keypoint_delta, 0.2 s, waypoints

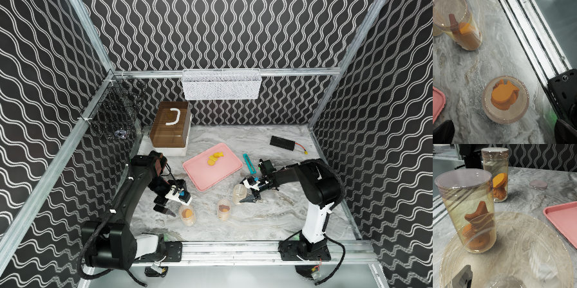R 101 827 352, -93 26 -27, -28 0 96, 63. L -154 714 267, 48 85 -22, -42 0 -91, 92. Camera 893, -1 78 63, 100 1 0

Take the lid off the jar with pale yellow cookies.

R500497500504502487496501518 L500500500498500496502500504
